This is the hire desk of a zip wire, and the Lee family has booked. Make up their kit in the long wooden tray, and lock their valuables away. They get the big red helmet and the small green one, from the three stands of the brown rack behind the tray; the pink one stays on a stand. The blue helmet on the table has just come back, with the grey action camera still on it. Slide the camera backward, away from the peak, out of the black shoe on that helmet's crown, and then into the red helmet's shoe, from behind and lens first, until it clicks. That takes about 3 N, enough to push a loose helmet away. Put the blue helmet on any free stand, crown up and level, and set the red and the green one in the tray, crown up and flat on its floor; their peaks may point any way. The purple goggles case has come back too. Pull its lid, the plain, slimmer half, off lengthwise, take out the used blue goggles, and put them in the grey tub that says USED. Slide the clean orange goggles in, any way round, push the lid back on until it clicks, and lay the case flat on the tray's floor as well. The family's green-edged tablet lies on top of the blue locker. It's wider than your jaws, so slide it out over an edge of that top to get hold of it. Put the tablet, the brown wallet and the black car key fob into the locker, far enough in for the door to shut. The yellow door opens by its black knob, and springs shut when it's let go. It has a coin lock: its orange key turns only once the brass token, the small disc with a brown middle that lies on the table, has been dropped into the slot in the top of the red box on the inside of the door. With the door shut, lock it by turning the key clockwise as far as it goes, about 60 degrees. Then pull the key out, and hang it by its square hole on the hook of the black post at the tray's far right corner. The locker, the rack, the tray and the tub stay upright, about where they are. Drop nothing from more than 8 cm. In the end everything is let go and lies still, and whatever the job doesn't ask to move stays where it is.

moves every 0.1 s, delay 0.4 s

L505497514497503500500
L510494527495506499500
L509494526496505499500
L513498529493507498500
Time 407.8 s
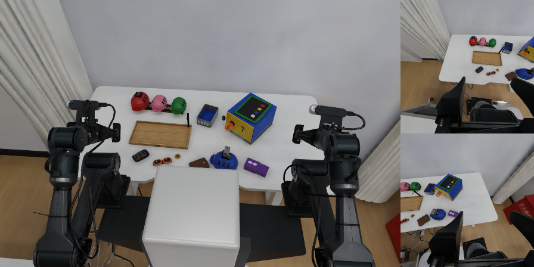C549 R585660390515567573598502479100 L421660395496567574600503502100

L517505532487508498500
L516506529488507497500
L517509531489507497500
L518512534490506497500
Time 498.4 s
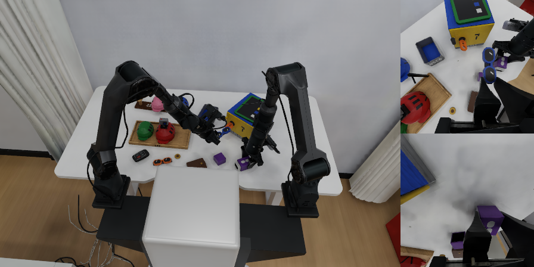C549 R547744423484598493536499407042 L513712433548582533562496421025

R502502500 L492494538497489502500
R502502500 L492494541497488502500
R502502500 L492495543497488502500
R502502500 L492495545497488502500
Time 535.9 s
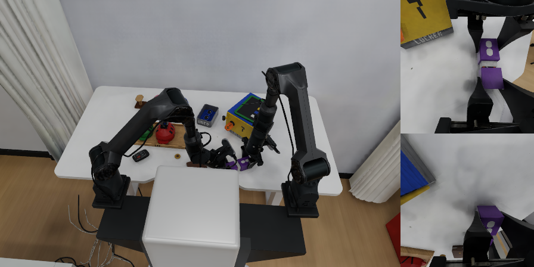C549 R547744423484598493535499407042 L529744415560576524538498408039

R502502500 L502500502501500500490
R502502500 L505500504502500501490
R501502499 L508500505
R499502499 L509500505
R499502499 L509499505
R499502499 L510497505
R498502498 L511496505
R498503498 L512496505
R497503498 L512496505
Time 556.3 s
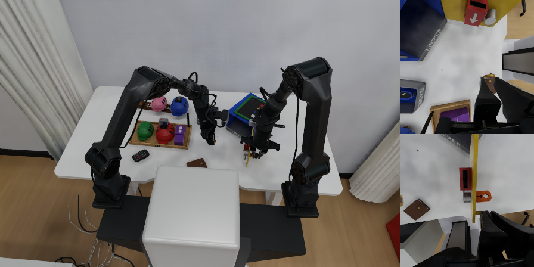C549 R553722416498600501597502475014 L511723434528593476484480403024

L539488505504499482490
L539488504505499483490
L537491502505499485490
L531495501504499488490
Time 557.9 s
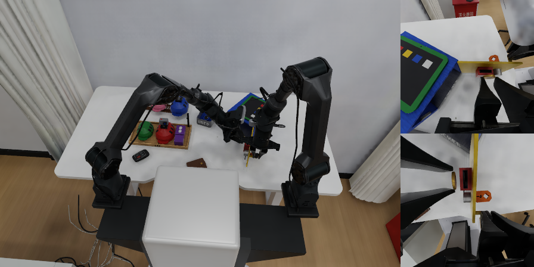C549 R553722416498600501597502474014 L540721436567573485479499402024

L505494501
L505493502
L504494501
L503495501
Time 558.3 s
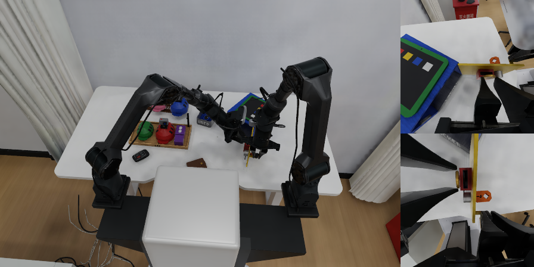C549 R553722416498600501597502474014 L541721436568572485479499402024

L502496501
L501497501
L501497501
L500497501
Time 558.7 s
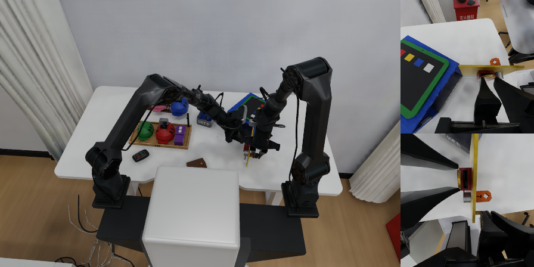C549 R553722416498600501597502474014 L542720436569571486480500402024

L500497501
L500498501
hold
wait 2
L502502498
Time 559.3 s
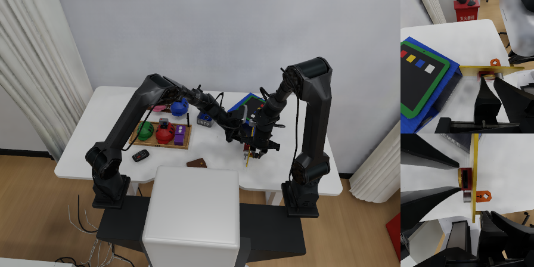C549 R553722416498600501597502474014 L543720436569571486480500402024

L504503497
L505504496
L504506496
L502508497
L500511498
L499513498
L499512498
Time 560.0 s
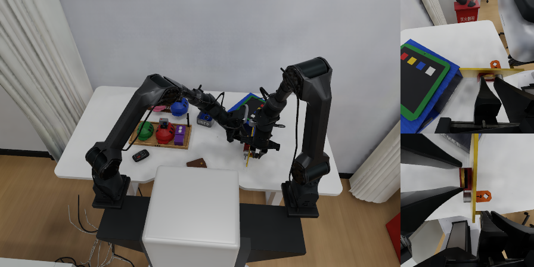C549 R553722416498600501597502474014 L544719436570571487480501402024

L499510498
L499509498
L499508498
L498509498
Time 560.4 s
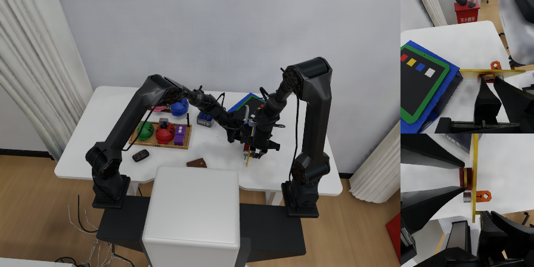C549 R553722416498600501597502474014 L544720436570570487480502402024

L499507498
L499504498
L499503499
hold
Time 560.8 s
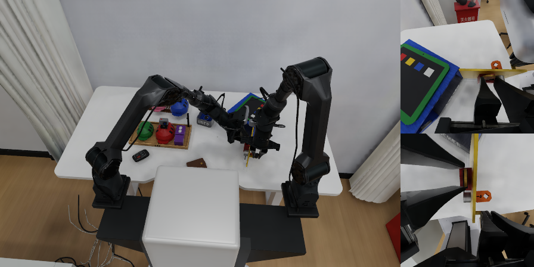C549 R553722416498600501597502474014 L544721436570570487480501402024

hold
hold
L500500500499500501514
L500501500499500501512
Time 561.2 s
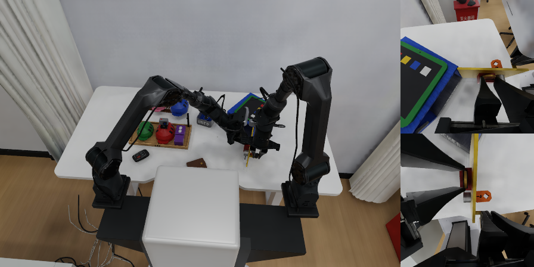C549 R553722416498600501597502474014 L544722435569571486480501402024

L500500500500500500508
hold
hold
hold
L485490503499498501500
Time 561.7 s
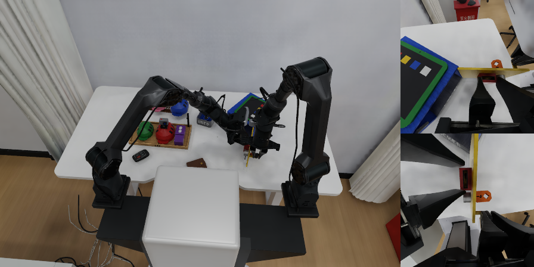C549 R553722416498600501597502474014 L544722435569571486480501402035

L471480506498495502500
L472481509497489505500
L480486514497483507500
L488494515497478509500
L490498512497477510500
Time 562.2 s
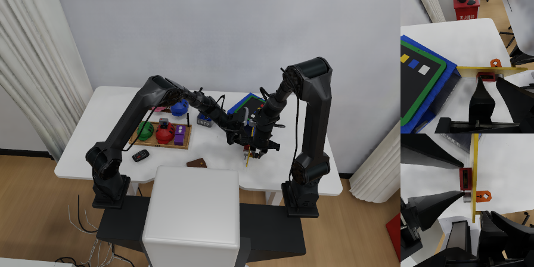C549 R553722416498600501597502474014 L542722435569571486481499402035

L491498511498476508500
L491498511498476507500
L492497512499475505500
L492497513499475504500
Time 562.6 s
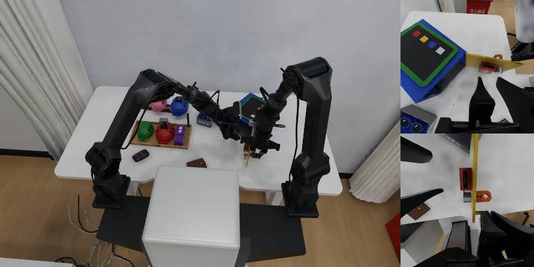C549 R553722416498600501597502474014 L536718439564576496500495400035

L492496513500475502500
L491495514500474500500
L491495514501475498500
L492495514501475496500
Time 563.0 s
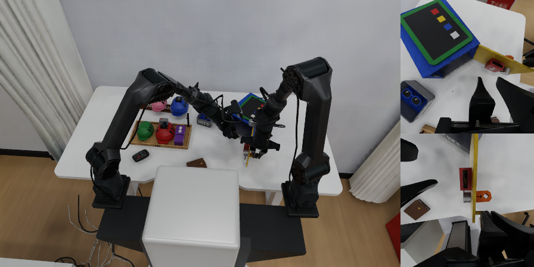C549 R553722416498600501597502474014 L534719442557582509526493404035

L494494513504477495500
L495494512507478495500
L495493512506478493500
L495493513505477491500
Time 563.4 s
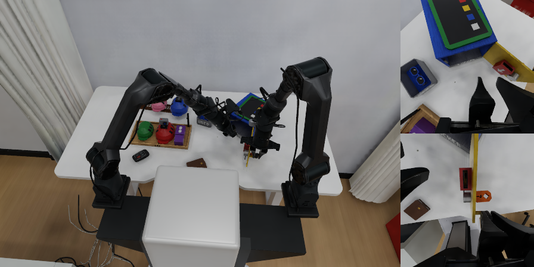C549 R553722416498600501597502474014 L531719445551583523551492415035

L496492514503477488500
L497492513503478486500
L498494512502479485500
L498496511502481484500
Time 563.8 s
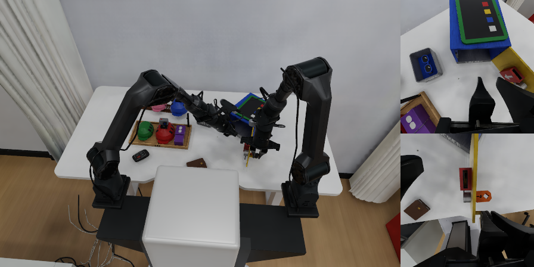C549 R553722416498600501597502474014 L529719448547579539571493429035

L499499509501482483520
L500499508500484482520
L502499507500485480511
L504498507499486479500
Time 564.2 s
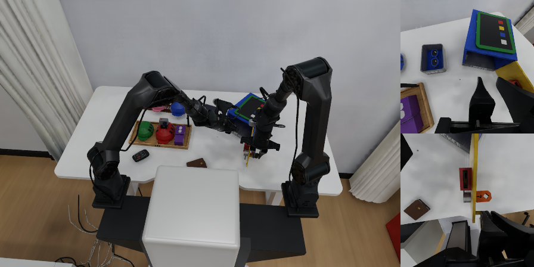C549 R553722416498600501597502474014 L528717452546572552584483449035

L506498505499488478500
L507498504498490478500
L508497503497492477500
L509497502497493477500
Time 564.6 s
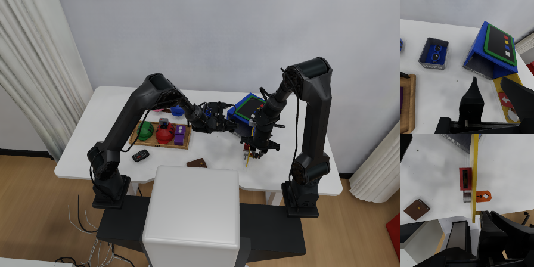C549 R553722416498600501597502474014 L528717455548564560588469464055

L510497502496494476500
L511497502496494476500
L511496502495496476500
L512494502495496475500
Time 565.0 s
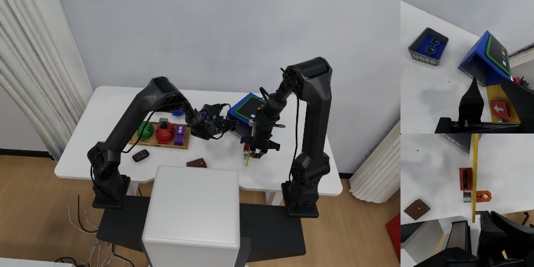C549 R553722416498600501597502474014 L531717457554553566580445478056

L514492503494497475500
L514491504494498474500
L513492505494499475500
L512492504494500475500
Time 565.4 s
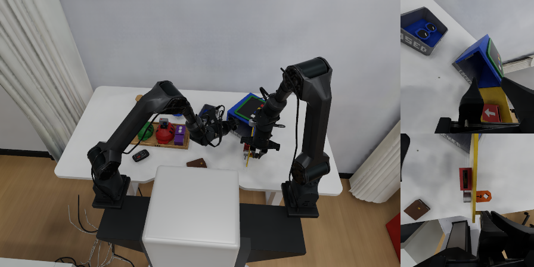C549 R553722416498600501597502474014 L533719457560543567566425489056

L516492513493499479500
L520492521492498483500
L522492526493498487500
L520494524493498491500
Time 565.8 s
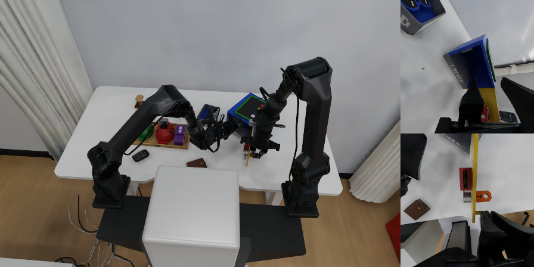C549 R553722416498600501597502474014 L537718457568532566544410498056

L516498519494498494500
L509500512496499496500
L507500510497499497500
L507499510497499497500
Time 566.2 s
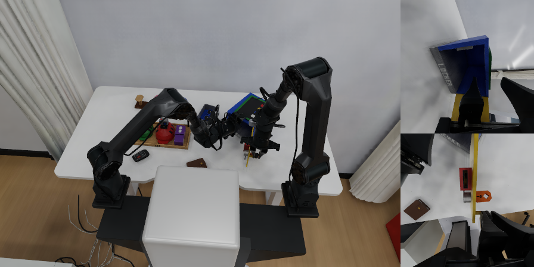C549 R553722416498600501597502474014 L543717463571525566527404508056

L507498511498499497500
L506497511498499496500
L505498510498499497500
L505498510498499497500
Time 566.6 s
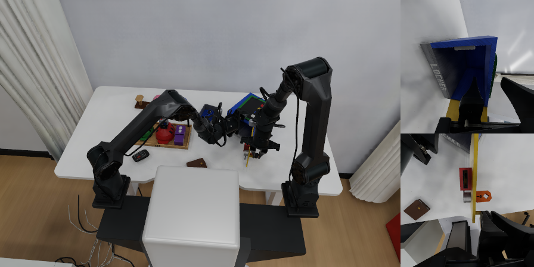C549 R553722416498600501597502474014 L547717467571526565522403514056

L506498510498500497500
L504497508
L502497505
L501497503
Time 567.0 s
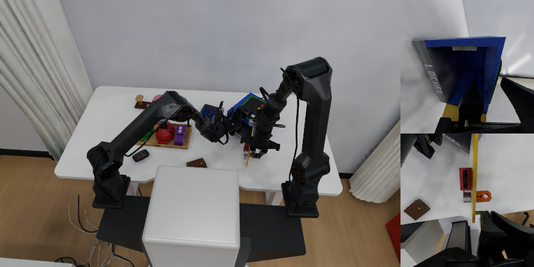C549 R553722416498600501597502474014 L549717469571526565519403517056

L501497503
L501497503
L500497503
L500498502
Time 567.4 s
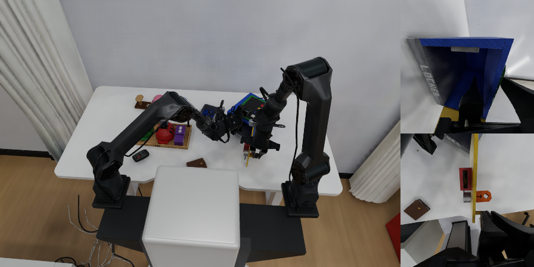C549 R553722416498600501597502474014 L550718471571526565517403520056

L500498501
hold
hold
L501509503501499500500
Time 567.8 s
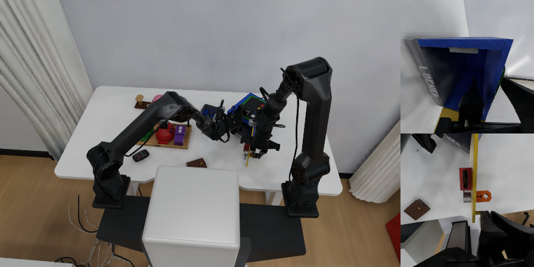C549 R553722416498600501597502474014 L550717471572526565517403519056

L502519505
L502528504
L500532503
L495521497
L488520490
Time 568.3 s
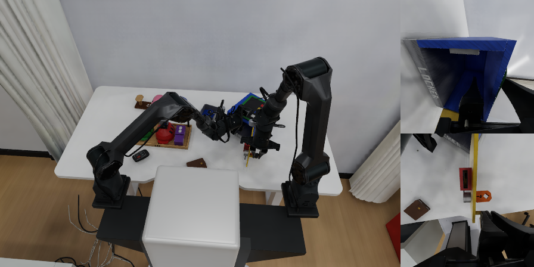C549 R553722416498600501597502474014 L550718472572525565517403519056

L484520485498500504500
L481520483497500504500
L481520481496500505500
L482520480496500505500
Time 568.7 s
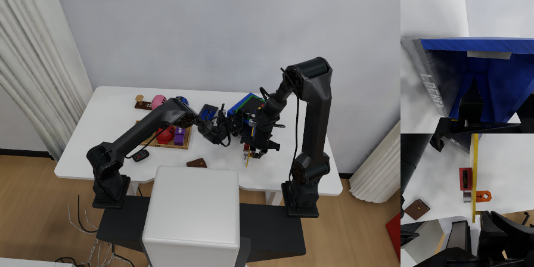C549 R553722416498600501597502474014 L552722473572521566513402516056

L482520479495500505500
L482519478495500505500
L482520477495500505500
L483520477495500504500
